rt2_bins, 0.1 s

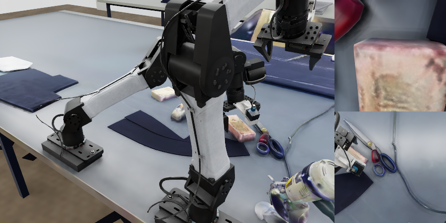R 277 -282 326, 49 -3 -87, -4 -100 1, 95. L 410 -139 27, 3 -22 -97, -79 59 -16, 94. Camera -377 -412 535, 70 52 -50, 59 -80 0

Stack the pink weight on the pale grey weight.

0 128 128 128 128 128 128 0 128 128 128 128 128 128 0
